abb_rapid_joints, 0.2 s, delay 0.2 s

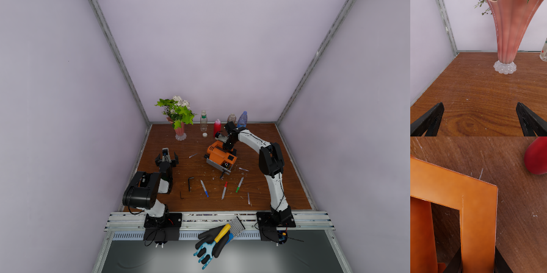R joints 27 131 110 -52 -8 -32, 455 -70 61, 20 24 -95, 85 -53 4, 26. L joints -4 90 11 68 -16 1, 360 328 119, 96 21 -18, 20 -98 -7, 91. Camera -116 87 895, 63 -1 -78, -1 -100 1
T_ROB_R: MoveAbsJ [26.7,131.5,109.6,-51.7,-8.4,-32.2], vmax, fine, tool0;
T_ROB_R: g_MoveTo 26.1;
T_ROB_L: MoveAbsJ [-4.2,90.0,11.1,68.0,-16.4,0.9], vmax, fine, tool0;
T_ROB_L: g_MoveTo 90.6;

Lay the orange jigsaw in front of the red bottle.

T_ROB_R: MoveAbsJ [27.4,135.2,109.0,-50.7,-9.2,-33.6], vmax, fine, tool0;
T_ROB_R: g_MoveTo 14.7;
